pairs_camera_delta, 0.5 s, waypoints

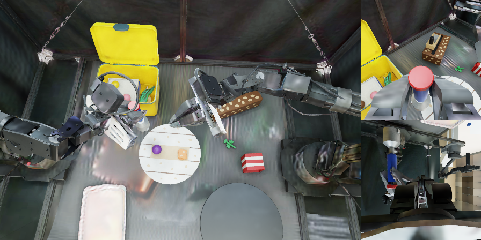R -17 7 587, -86 45 23, 36 86 -35, 0. L -106 -29 625, 60 -36 71, 71 65 -27, 22. Camera 871, 0 -37 -93

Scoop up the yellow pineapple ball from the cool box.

R: position x=+2 y=-5 z=-3 rotation rx=+0.3 ry=-0.4 rz=+0.7 grip=+1 | L: position x=-41 y=-53 z=+37 rotation rx=+0.5 ry=-4.2 rz=-7.6 grip=-15
